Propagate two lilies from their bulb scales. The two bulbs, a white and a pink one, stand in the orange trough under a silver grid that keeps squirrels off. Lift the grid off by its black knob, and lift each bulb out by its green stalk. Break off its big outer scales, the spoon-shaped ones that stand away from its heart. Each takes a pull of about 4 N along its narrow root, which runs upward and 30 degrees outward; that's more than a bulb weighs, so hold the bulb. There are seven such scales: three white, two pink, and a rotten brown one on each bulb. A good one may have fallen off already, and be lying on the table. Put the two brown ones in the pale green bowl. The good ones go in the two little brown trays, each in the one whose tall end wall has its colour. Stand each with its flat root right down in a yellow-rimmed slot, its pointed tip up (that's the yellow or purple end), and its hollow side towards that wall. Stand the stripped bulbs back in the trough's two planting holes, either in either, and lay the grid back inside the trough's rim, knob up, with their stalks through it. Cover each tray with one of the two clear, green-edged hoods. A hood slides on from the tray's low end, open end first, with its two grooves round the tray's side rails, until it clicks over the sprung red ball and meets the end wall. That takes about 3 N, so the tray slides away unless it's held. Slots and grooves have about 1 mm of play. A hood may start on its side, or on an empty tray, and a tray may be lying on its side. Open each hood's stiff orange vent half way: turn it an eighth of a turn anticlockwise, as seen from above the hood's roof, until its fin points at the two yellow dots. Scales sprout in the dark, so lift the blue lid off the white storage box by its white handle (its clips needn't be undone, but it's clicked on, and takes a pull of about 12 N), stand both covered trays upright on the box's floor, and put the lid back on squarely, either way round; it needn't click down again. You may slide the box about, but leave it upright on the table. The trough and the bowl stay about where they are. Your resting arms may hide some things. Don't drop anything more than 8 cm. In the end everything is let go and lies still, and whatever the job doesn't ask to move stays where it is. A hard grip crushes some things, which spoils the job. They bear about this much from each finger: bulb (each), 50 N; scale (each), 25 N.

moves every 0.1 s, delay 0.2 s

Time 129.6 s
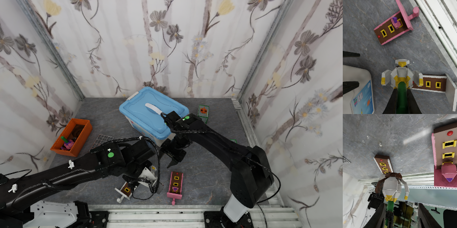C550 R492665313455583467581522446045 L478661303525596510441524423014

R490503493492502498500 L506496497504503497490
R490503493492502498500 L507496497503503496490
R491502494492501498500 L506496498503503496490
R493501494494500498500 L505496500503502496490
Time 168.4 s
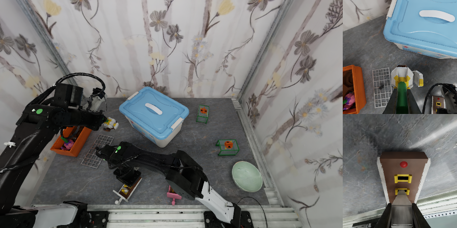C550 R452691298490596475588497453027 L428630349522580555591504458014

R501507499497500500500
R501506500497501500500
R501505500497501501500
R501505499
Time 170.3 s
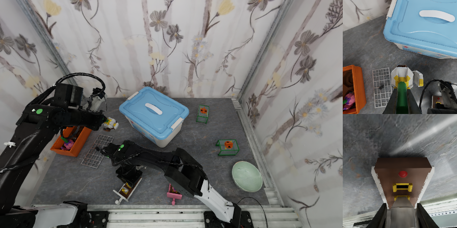C550 R453694298489595469588495452041 L428630349522580555591504458014

R500451507503500505500
R502447506502500505500
R507447505502500504500
R513443503502500505500
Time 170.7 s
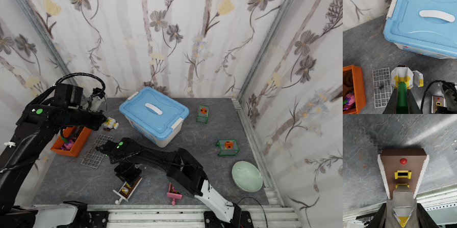C550 R452688298488595470588496453041 L428630349522580555591504458014

R516438501503500507500
R516440499503500508500
R517438498503500509500 L507502498498497498490
R519441497503500509500 L514505496495495496490
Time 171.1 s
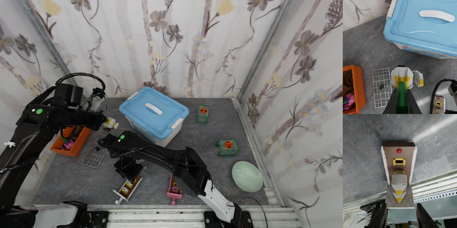C550 R455677300487595470588498452041 L428630349522580555591504458014

R521445496502500508500 L519506494493493495490
R526447497502501508500 L524509491491490493490
R530449498501502508500 L526512489489487493490
R532452498501502508500 L525513487488485493490
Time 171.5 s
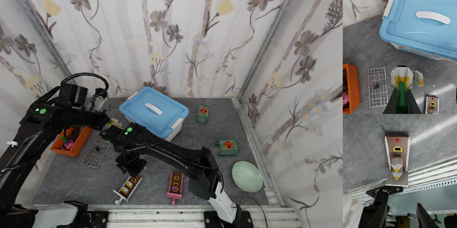C550 R459662299480594473587505452041 L433631348524581553592499461014

R534461507499505507500 L525513485488484493490
R537470514498507506500 L524513484488482494490
R539478519496508505500 L524512483488481494490
R537488523495509504500 L523512482488481495490
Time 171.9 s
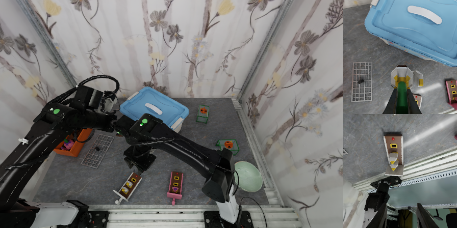C550 R468651301473593473585510448041 L443633343524584548595489471014

R534493523495509505500 L522513481489480496490
R532497523494509505500 L521513479489479497490
R521494514497506505500 L512511485492483498490
R520494514497506506500 L511510484493483499490
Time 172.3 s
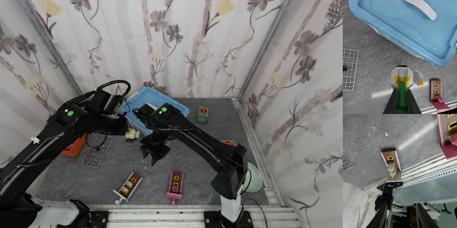C550 R480651311470591471577505436041 L453636338524587543597481486014

R523495515497507506500 L512510482493481499490
R529498518495510507500 L517511477492480500490
R522494516498508507500 L513511482493485500490
R523494514498508507500 L513512484494482501490
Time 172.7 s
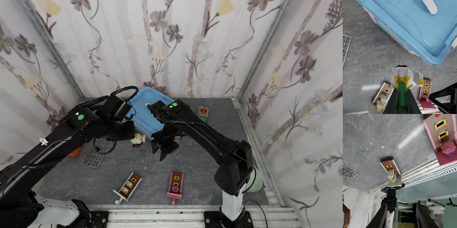C550 R488654317466588467570500429041 L460637332522589541597476500014

R523494513498508508500 L517514484495480501490
R528496514497510508500 L523514482495479501490
R528496515498511508500 L528518483496480501490
R523494511499509508500 L527519489497480501490
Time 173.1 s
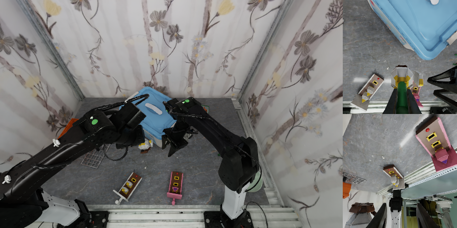C550 R499658325460584465560495420041 L471640325519590539595473516014

R518492507500507508500 L528520493498480502490
R511490504502504507500 L517516497499484503490
R508489502502503507500 L515516499500486503490
R506489501503503506500 L511516500501488503490
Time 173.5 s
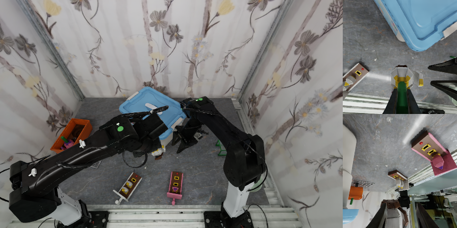C550 R506660329454582465552493415041 L483644322516591538592472528014

R506489500503503505500 L513515501502490503490
R505489500503503505500 L513516500501492504490
R503488500503502505500 L509513501501493504490
R501488500503501504500 L506511502502494503490
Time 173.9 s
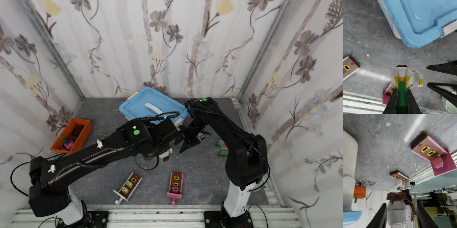C550 R509661330451580466549493413041 L490648321514591539588471537014

R500488499504500504500 L502510501502495504490
R499488498504500503500 L502509500502496504490
R499488498503500503500 L502510500501496505490
R500488498503500503500 L502511500501496505490
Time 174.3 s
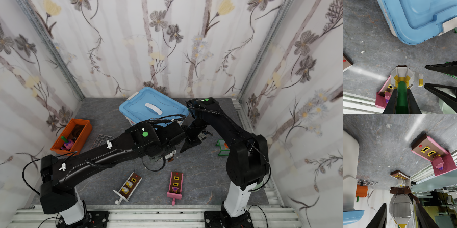C550 R509661330449579466548493412041 L494650321513591540586470541014

R500489498503500503500 L502511500501497505490
R500493498 L499510500502497505490
R500497499 L497508500502498505490
L495506501502498505490
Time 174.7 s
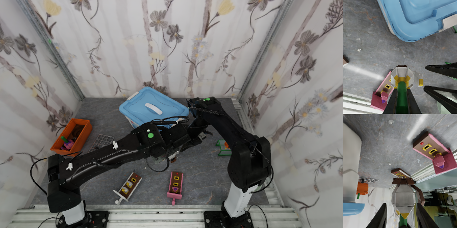C550 R509658330448579469548497412041 L497652321513591540585470543014

R500502500 L494506501501498505490
R500502500 L494506501501498506490
R500502500 L494506501501499506490
R500502500 L493506500501499506490
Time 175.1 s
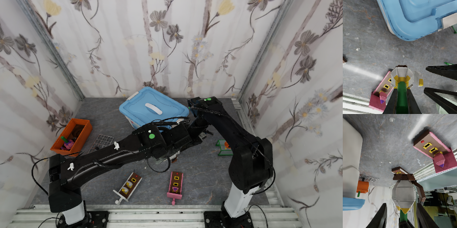C550 R509657330447579469548498412041 L497652321513591540585469543014

R500502500 L493505498500500505490
R500502500 L494503498500500503490
L496503498
L497503499
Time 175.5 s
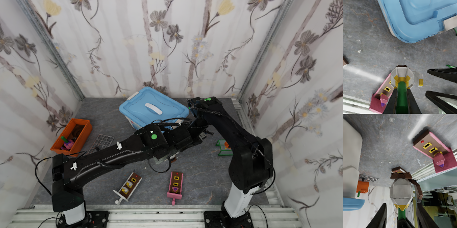C550 R509657330447579469548498412041 L497653321509590542585471544014

L497503499
L498502499
hold
hold
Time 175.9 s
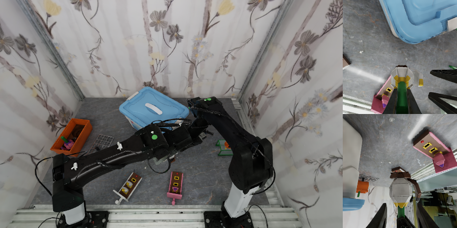C550 R509657330447579469548498412041 L496654321508591541586473544014

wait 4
L500498500
hold
L500498500
L501498500
L501497500
L501498500
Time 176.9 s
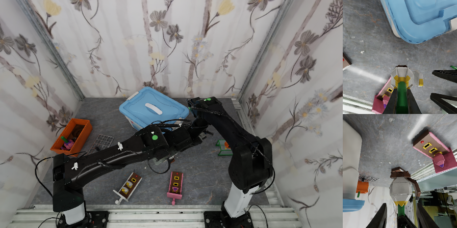C550 R509658330447579469548498412041 L496654321507591541586473544014

R496507498 L501498500
R493512497500500501500 L501498500
R491515497 L501498500
R490511499502500503500 L501498500
R488506500503500503500 L500498500
R489504500503500503500 L500498500
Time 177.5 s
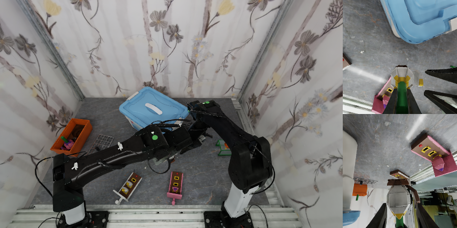C550 R509662328447579467548495412041 L496654321507591541586473544014

R490502500503500503500
R491501500503500503500
R491500500502500503500
R491499499502500502500
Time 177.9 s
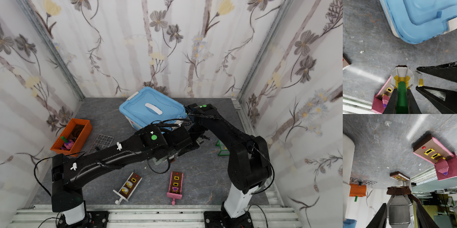C550 R507666328447578467549497413041 L496653321508591541586472544014

R492497499
R494496499
R495495500
R496495499
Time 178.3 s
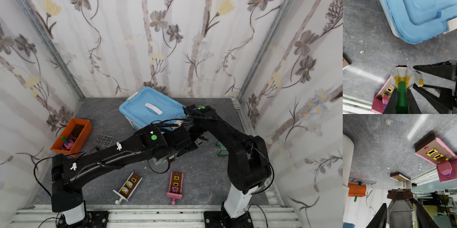C550 R506667328446578468549498413041 L496653321508591541586472544014

R496495499
R496495499501500502495
R497495499501500501495
R498495499501500501493
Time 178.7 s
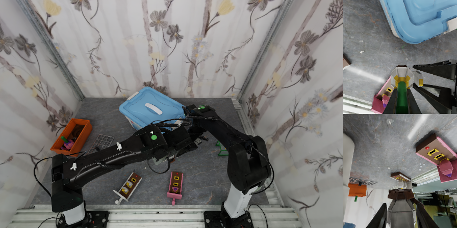C550 R505667328446578468549498413039 L496653321508591541586472544014

R499496500501500501495
R500496500
R500496500
R500496500
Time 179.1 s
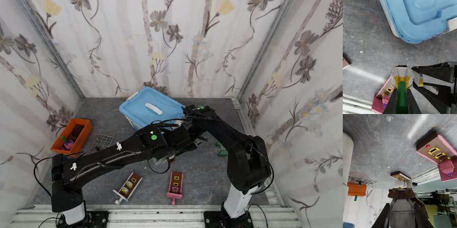C550 R505667328446577468549498413032 L496653321508591541586472544014

R500497500
R500499500501500500495
R500500501501500500495
R500501501500500500494
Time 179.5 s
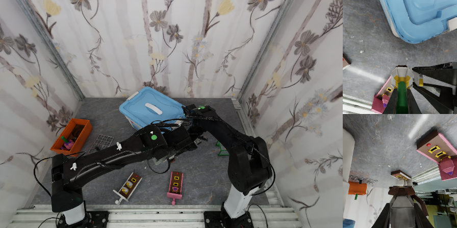C550 R505666328445577468549499413031 L496653321508591541586472544014

hold
hold
hold
R500501500500500500507
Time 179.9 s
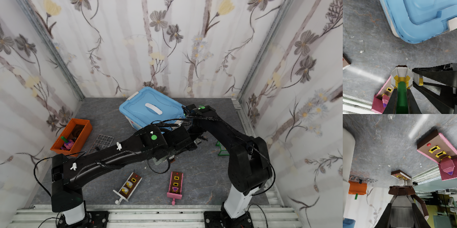C550 R505666328445577469549499413027 L496653321508591541586472544014

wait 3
R502496501
R504492502
R506487503
R507483503
R507479503
R507478503 L498503499
R504481501 L497506498498500503490
R501485500 L496508497498500504490
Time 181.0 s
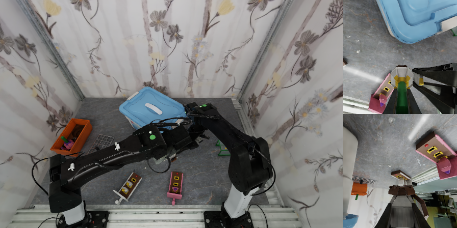C550 R507663329447579470549499413027 L497651322512589543584467543014

R499488499498500503500 L494510496497500506490
R499488499498500503500 L494510496497500506490
R499488499498500503500 L494510497497500505490
R501492500 L497505498499500503490
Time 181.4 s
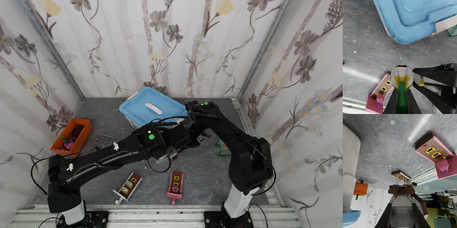C550 R507662329447579470549499413027 L497651322512589543584468543014

R501496500 L504496502501500497490
L508492504503500495490
L508492504503500495490
R500502501 L508492504503500495490
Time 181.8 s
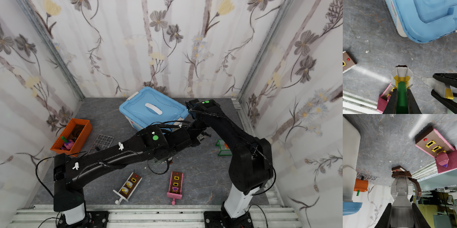C550 R507659329445577469549499413027 L494655320504592539587477544014

R500502502 L507492504503500495490
R500502502 L505493503502500496490
R500502502 L503494502502500497490
R500502501 L501494501
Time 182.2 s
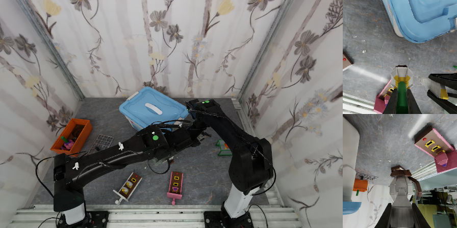C550 R507659328445577468549499413027 L495655321506591540586475544014

R500502501 L499495500
R500502501 L499495500
R500502501 L498495500
R500502501 L498496500
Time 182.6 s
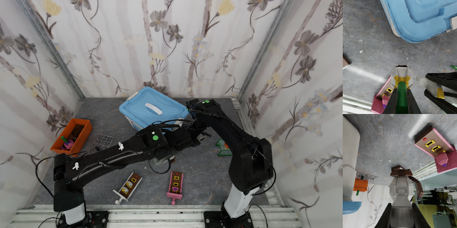C550 R507659329445577469549499413027 L496655321508591541586473544014

L499497500
hold
hold
hold
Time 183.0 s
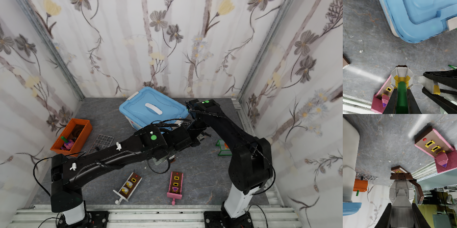C550 R507659329445577468549499413027 L496653321509591541585472544014

hold
L494487498501499499490
L489473495502499496490
L486463493503499495490
L480456490504499494490
L477456489503498496490
L478468489502498498490
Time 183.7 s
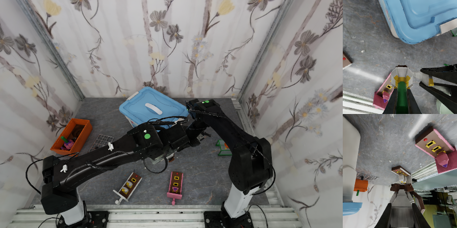C550 R507659329445577469549499413027 L494646320513589543584467543014

L476473494501496499490
L472475499500494500490
L471474503500493500490
R494500496501497498500 L472479517501489499490
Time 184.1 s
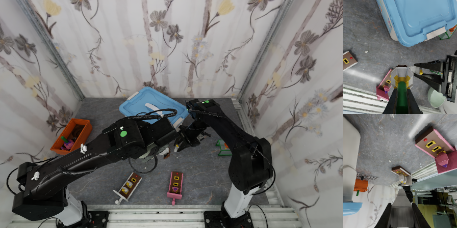C550 R507659329445577469549499413027 L488634317517587547582461542014

R488500493502494496500 L471487529500486500490
R485500492503493495500 L474494535499485501490
R479499487503491494500 L477499538499485502490
R477498484504490492500 L482507540498485502490
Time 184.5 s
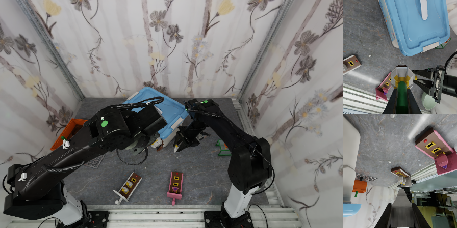C550 R506659328448579468552500414027 L480625323515585550576457549014

R476498483504490491500 L483512542497485503490
R484499487503494493500 L490513530497490503490
R486499486503494493500 L488511529498490502490
R484499484504493492500 L484510530498489501490
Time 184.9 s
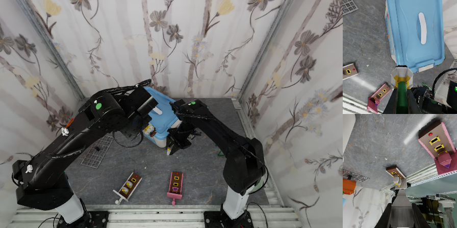C550 R497659324456584467562502422027 L472623335508585553567456560014

R479497482506491491500 L480508538499487500490
R483498484504493493500 L485510531498490501490
R485498483504494493500 L484513529497490501490
R485498481505493492500 L483513529497490501490
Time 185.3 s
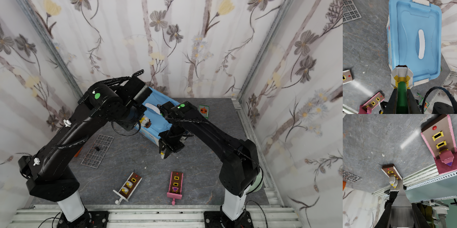C550 R490658318465588468571502430027 L465622346502584555557454568014

R480497479507492492500 L477512534498489500490
R484497482505493494500 L482513528497491500490
R483499481506494494500 L481514526497491500490
R481500480508493493500 L481513528498491500490
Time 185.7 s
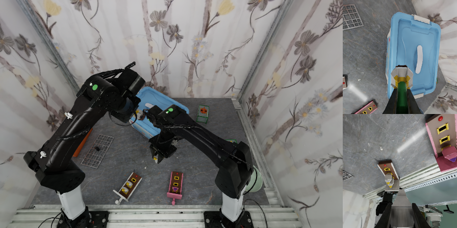C550 R484657313472591470577503436027 L459622353497583555551454573014

R477501479509492493500 L478514530498490500490
R470508478509491494500 L477514529497491500490
R470516485508494495500 L481514525497492500490
R470521492508496496500 L486514520497494500490
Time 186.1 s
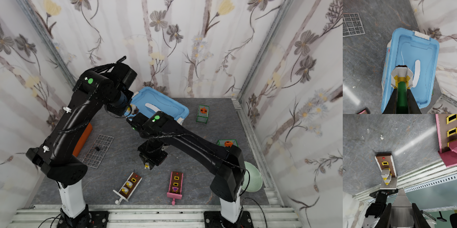C550 R477657306479594475583504444027 L451622360492583556543452577014

R469527500507498498500 L489515515496496500490
R469530505506499500500 L490515514496496500490
R470532509505500501500 L491515514496497500490
R470534510504501501500 L496515511496498500490
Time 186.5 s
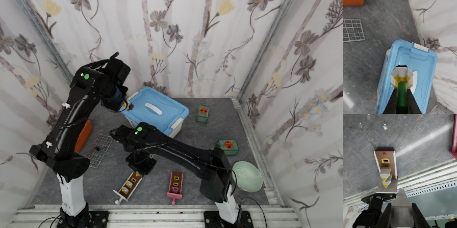C550 R468665301485596478587502451027 L445622365488582556537452579014

R472532508504500502500 L500516508496499500490
R474528507504500502500 L503515506496500500490
R481523505503500501500 L504515506496500500490
R486520503502501500500 L504515506496500500490
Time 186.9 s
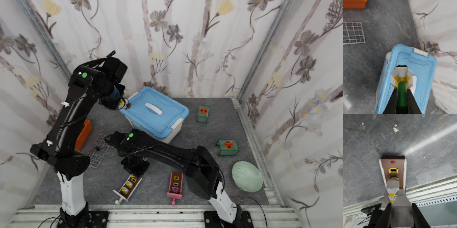C550 R461677304487597480587502451027 L443622367487582555535451580014

R490516502501501499500 L504515506496500500490
R492512501 L504514506497500500490
R494510500 L503510504
R495508500501500499500 L502505502
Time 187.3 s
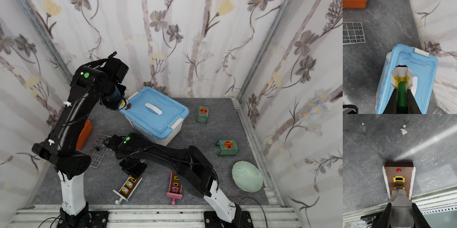C550 R458684305488597480587501451027 L443624367486583554535453581014

R496509499 L501500503
R497512499500500497500 L501500502
R497512499500500497500
R497509499
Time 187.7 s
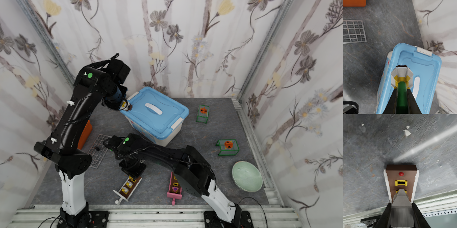C550 R457686305488597479587500451027 L443626368486584553535454582014

R498505498
R499502498
R499501498
R499501498
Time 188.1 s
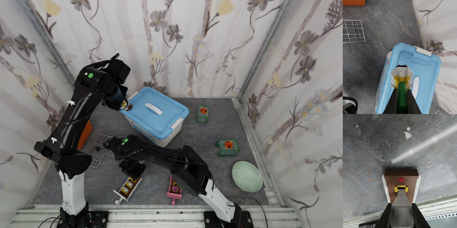C550 R457689305490597479587498451027 L444626368487584553535454582014

R499501498 L499498499
R499501498 L499498499
R499501498 L499498499
L499498499
L499498499
L499498499
L499498499
